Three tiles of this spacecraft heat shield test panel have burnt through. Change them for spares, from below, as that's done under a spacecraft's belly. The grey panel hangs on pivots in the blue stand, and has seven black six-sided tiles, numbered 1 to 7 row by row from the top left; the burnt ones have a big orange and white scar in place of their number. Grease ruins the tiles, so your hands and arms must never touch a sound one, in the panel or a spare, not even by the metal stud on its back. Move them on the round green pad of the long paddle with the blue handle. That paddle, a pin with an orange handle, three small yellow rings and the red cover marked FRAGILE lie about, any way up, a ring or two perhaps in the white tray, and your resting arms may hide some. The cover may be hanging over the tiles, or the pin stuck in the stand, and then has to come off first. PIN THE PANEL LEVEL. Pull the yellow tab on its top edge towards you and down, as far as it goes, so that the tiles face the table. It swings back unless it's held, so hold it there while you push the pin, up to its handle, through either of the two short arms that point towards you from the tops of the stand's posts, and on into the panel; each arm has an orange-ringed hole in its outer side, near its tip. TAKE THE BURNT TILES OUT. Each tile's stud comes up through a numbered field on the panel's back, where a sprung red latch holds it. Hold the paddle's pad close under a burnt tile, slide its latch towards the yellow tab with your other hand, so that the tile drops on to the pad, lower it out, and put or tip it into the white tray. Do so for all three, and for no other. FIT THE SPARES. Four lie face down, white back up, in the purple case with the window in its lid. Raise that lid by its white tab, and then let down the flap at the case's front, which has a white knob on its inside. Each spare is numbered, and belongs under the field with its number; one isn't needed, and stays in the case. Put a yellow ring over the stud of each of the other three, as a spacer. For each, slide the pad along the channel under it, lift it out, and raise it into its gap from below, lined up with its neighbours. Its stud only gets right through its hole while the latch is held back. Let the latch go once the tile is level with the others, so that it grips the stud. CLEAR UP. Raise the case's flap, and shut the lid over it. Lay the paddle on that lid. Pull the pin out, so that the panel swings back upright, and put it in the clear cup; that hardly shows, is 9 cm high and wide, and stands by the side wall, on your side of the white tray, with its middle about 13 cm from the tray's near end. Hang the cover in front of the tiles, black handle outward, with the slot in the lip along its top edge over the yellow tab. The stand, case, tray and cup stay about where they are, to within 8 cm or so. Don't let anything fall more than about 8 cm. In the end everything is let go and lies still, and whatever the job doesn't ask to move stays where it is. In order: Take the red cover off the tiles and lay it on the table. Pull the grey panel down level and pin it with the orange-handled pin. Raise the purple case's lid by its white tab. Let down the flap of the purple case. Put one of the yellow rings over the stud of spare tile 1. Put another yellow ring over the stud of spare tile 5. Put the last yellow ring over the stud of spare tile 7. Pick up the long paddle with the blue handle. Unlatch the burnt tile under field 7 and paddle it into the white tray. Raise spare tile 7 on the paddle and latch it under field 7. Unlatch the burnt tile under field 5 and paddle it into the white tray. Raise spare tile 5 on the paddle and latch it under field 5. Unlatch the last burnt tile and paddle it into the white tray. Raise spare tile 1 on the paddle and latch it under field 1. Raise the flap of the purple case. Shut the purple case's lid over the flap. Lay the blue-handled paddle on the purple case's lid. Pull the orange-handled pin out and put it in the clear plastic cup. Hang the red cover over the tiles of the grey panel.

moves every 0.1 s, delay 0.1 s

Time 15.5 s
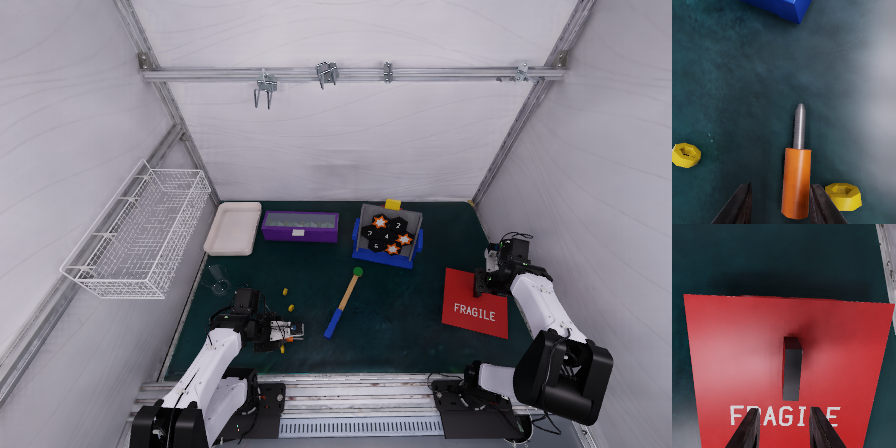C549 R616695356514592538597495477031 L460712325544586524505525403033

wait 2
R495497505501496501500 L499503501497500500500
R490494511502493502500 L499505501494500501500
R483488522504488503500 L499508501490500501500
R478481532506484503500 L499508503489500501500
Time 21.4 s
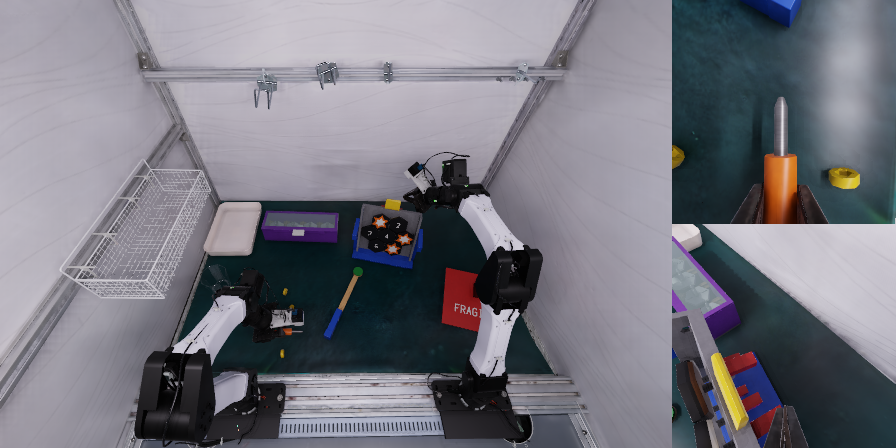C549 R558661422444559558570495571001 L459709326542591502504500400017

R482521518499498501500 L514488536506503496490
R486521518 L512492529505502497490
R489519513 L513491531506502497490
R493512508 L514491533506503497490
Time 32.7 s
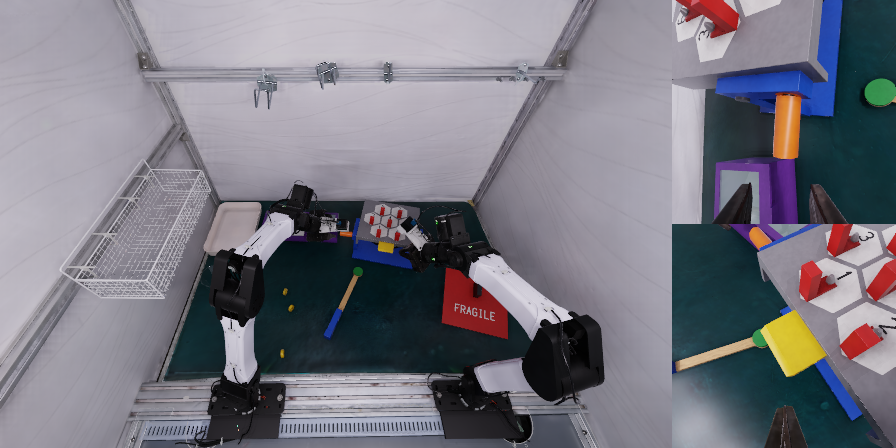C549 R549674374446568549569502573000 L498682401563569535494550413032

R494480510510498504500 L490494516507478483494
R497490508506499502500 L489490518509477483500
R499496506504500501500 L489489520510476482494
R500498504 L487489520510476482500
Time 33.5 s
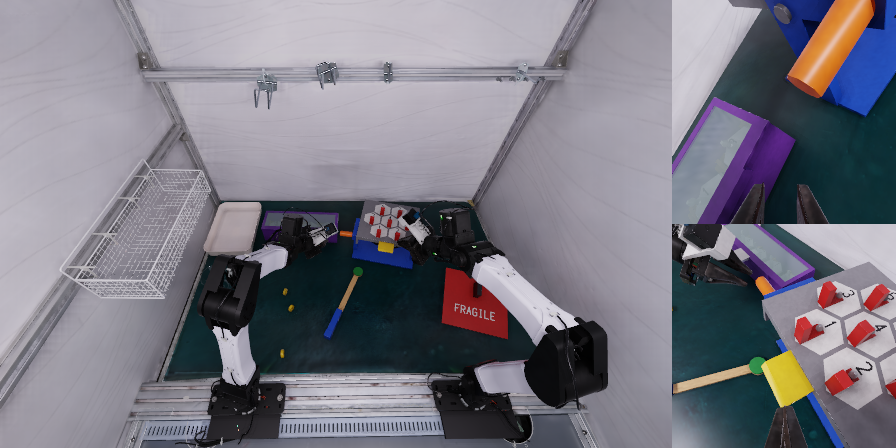C549 R547666377441559555567497574000 L490695405557553563544544422017

R501505499 L483488514512477481494
R501505499 L483491513512477481500
R501505499 L482496511511477481500
R501505499 L480503509510477481500
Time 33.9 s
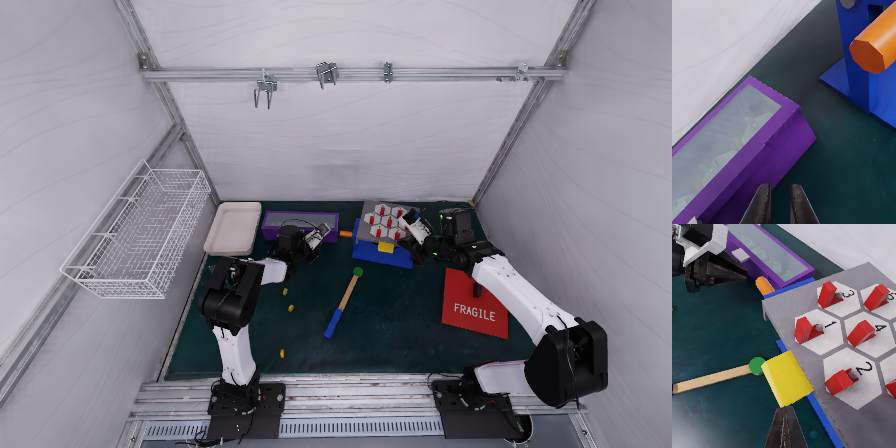C549 R547666377441559555567497574000 L485696406549540577567539437010

R501504499 L479507506509477481500
R501504499 L477507504509478480500
R501504499 L476503504510478480495
R501504499 L475501503511478480495
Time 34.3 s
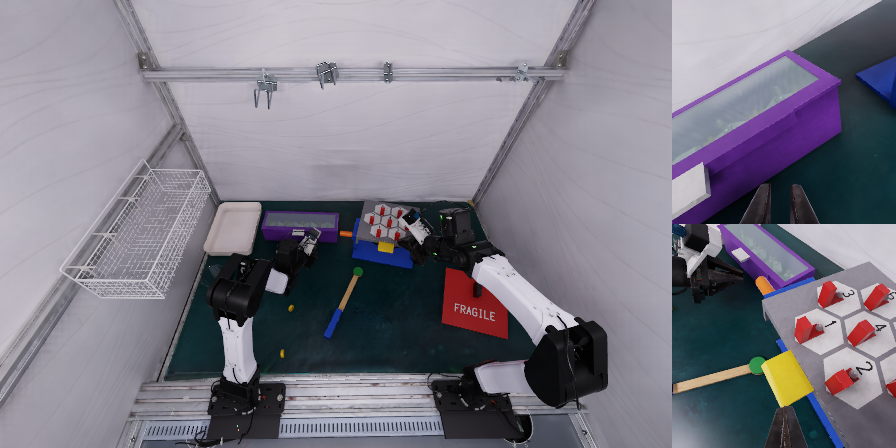C549 R547666377441559555567497574000 L479703407537530588584529455008

R501503500 L474499503511478480495
L474497504511479482500
L479493504510484485500
L481492504509486487500
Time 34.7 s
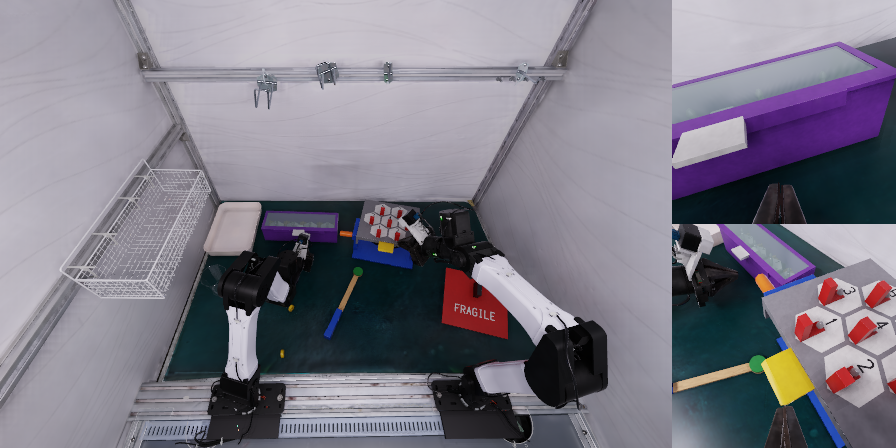C549 R547667377441559555567497574000 L472707408523521595595516474000

L483493504508488489500
L485496503507489490500
L487499502505490492500
L489498502505492494500
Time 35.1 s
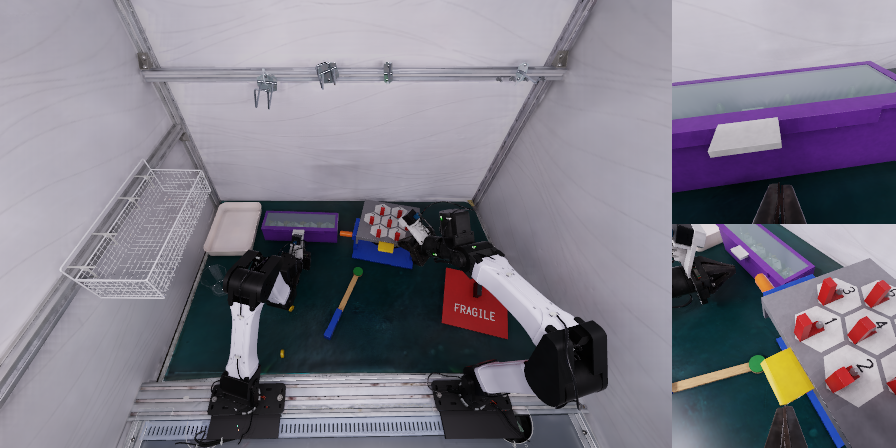C549 R547667377441559555567497574000 L468706409514514598599507485000

L491498503504493495500
L492500504504494496500
L492502505503494496500
L493501505503495497500
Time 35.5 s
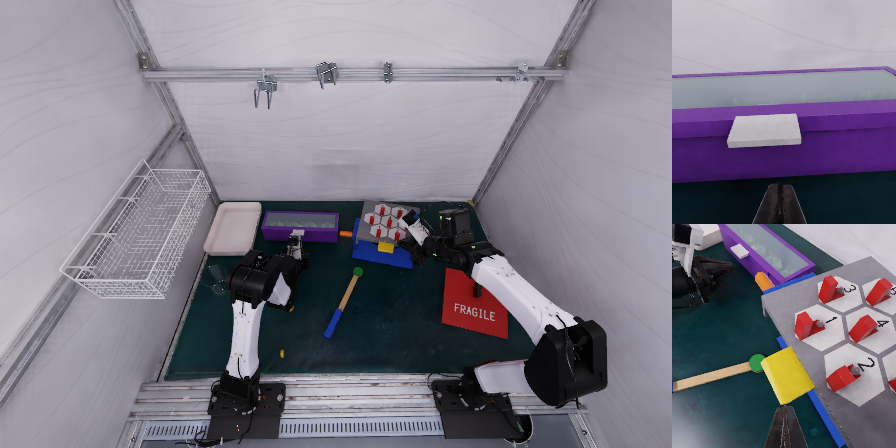C549 R547667377442560555567497574000 L466707410509512599599502490000

L495498504503496498500
L496496503503497499500
L496496503503498499500
L497497503503498500500
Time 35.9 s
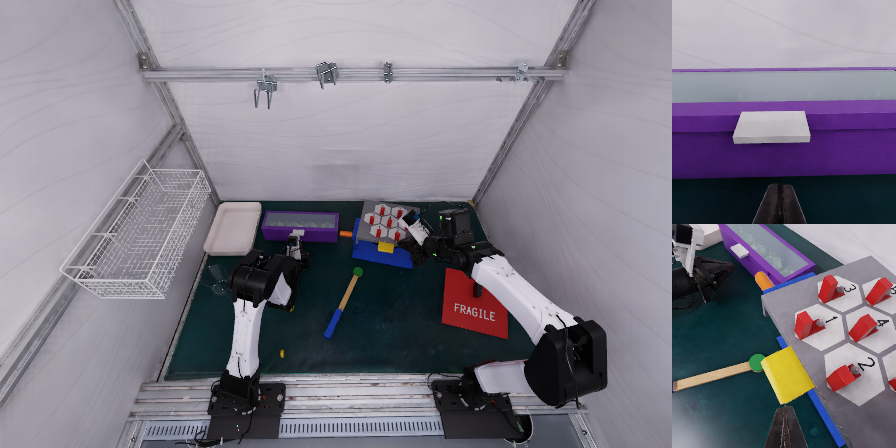C549 R548667377442560555567497574000 L465708410508512599600500492000

L497497503503498500500
L498498502
L498498501
hold
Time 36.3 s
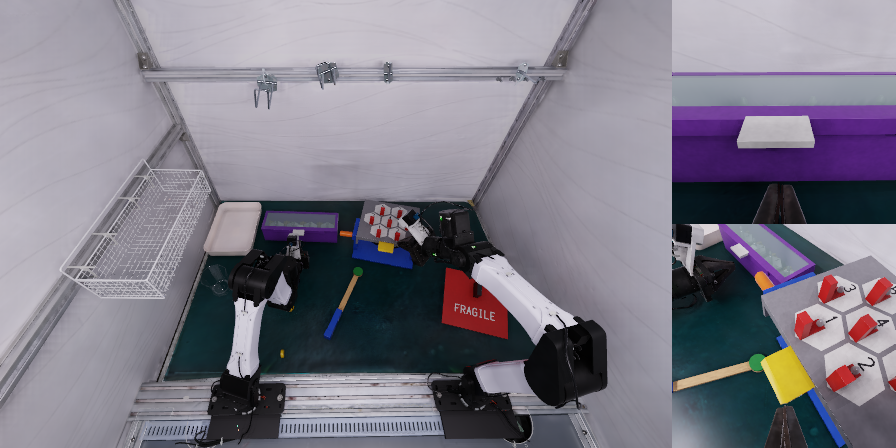C549 R548667377442560555567497574000 L465707411506509599600500494000

hold
hold
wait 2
L500503505499500501500
L501505510497501501500
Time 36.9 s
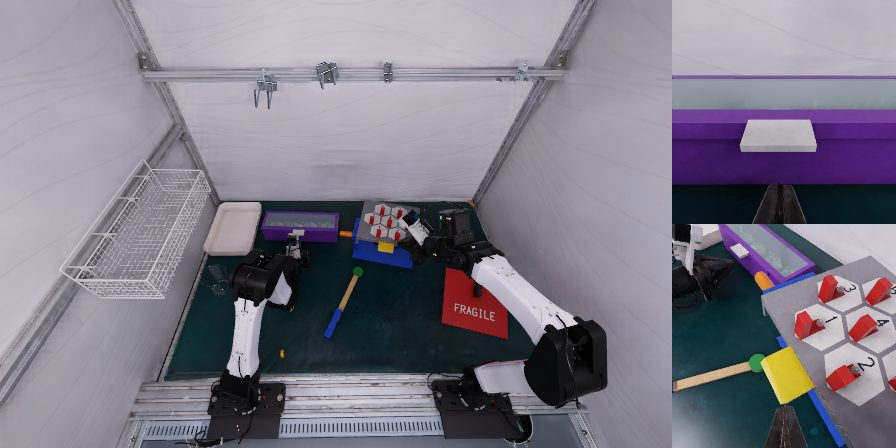C549 R548667377442560555567497574000 L465706411506508599600500494000

L501505516497500501500
L500507518496500501500
L501502512495500501500
L501497504493501502500
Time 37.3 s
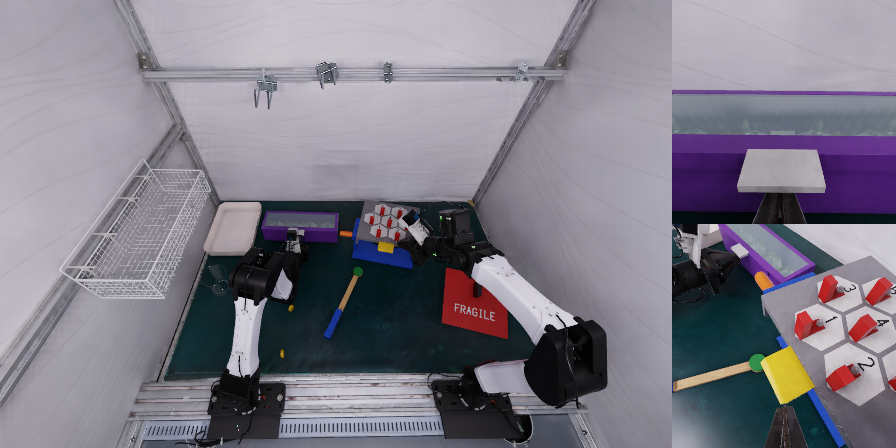C549 R548667377442560555567497574000 L464704416505506600600499495000

L501486500493501501500
L502471500494501501500
L502458503495502500500
L503456505495502500500
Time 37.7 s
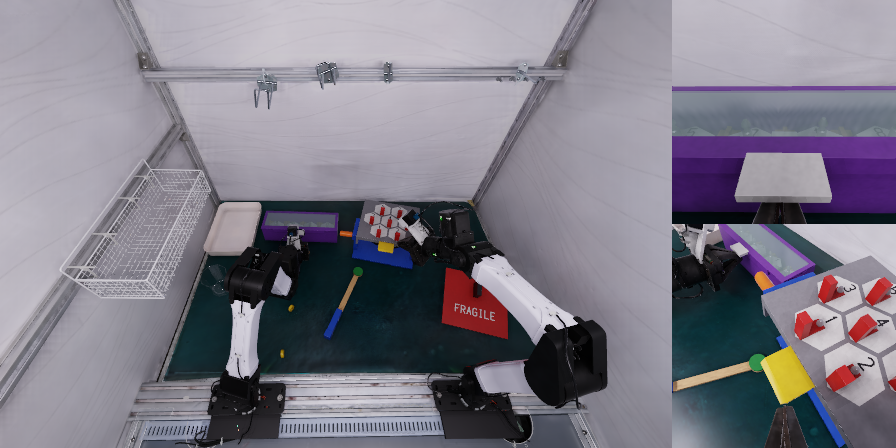C549 R548667377442560555567497574000 L464704417504515599600501496000

L503448512497502499500
L503439519499502499500
L504434528501502498500
L504434531501502498500
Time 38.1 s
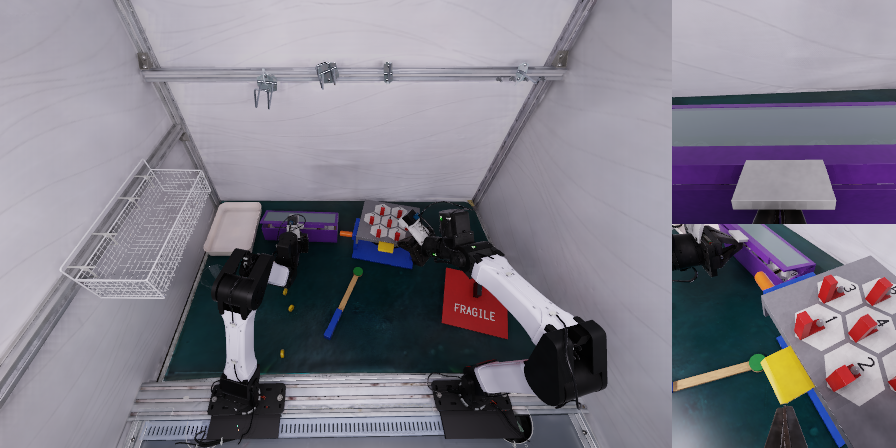C549 R548667377442560555567497574000 L464696420504524597600503496000

L505438536501502498500
L506445537500502498500
L505457538499502498500
L505471539497502498500
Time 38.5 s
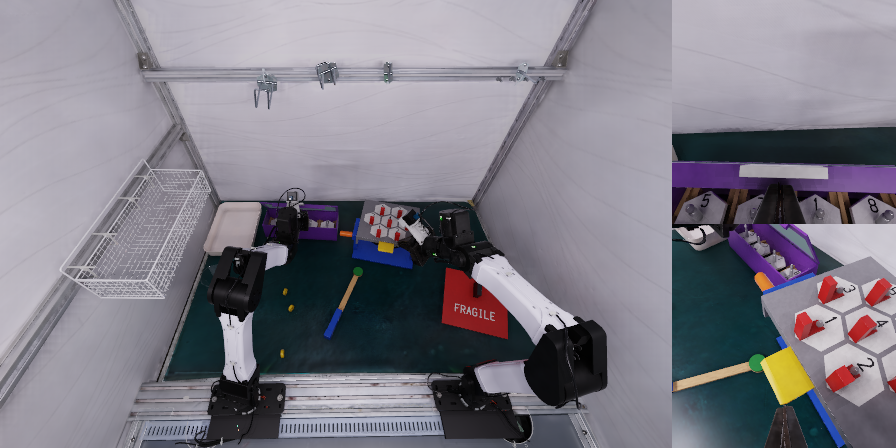C549 R548667377442560555567497574000 L465678433503522598600502496000

L504493527495503499500
L504505524493502499500
L504511524493502499500
L504509525494502499500
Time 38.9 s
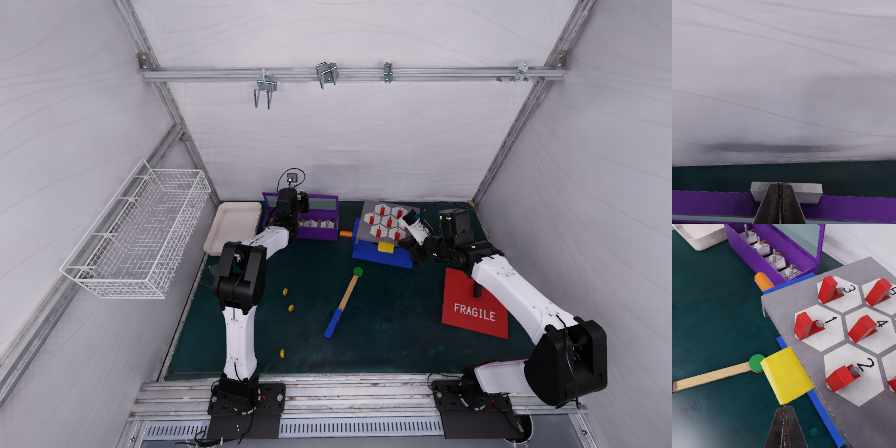C549 R548667377442560555567497574000 L465670444503520598600501496000

L503508521496502499500
L502508510496502499500
L502508504496501499500
L503506494497501499500
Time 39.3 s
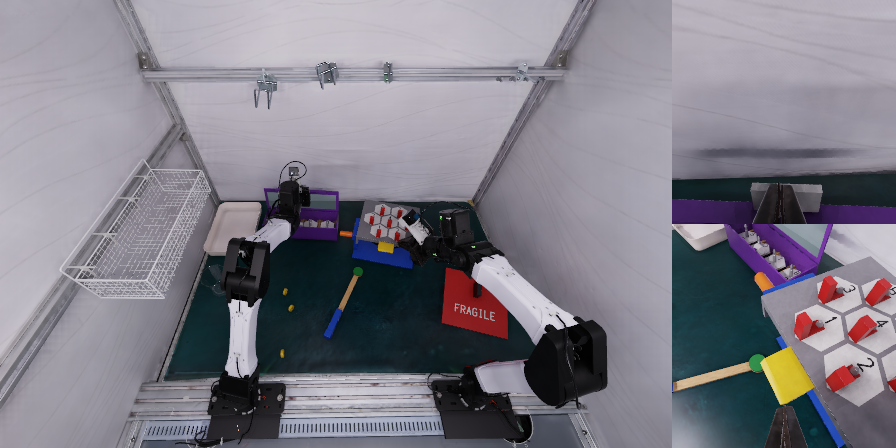C549 R548667377442560555567497574000 L466670451504521598600501496000

L504503488499501499500
L504509475497502499500
L504510462495503499500
L504505463494503499500
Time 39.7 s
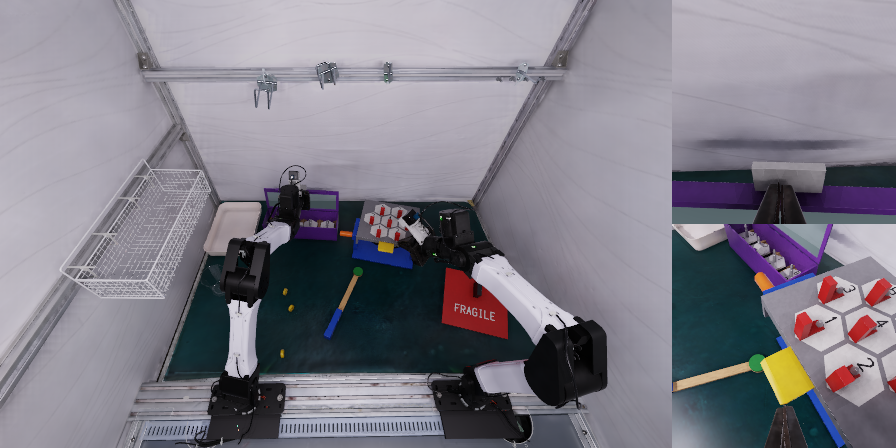C549 R548667377442560555567497574000 L465674448504523597600501496000

L499504464490502498500
L494501465487502498500
L494499468487502498500
L492502470483503499500
